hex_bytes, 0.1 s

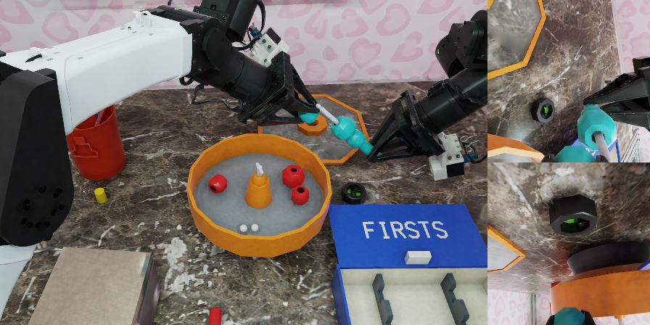R 210 446 483, -68 74 0, -13 -11 -99, 16. L 91 386 506, 80 59 14, 61 -77 -20, 26. Camera 543, 0 70 71, 100 0 0

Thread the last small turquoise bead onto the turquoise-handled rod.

800800800800800800FF38008008007F47FE808D75
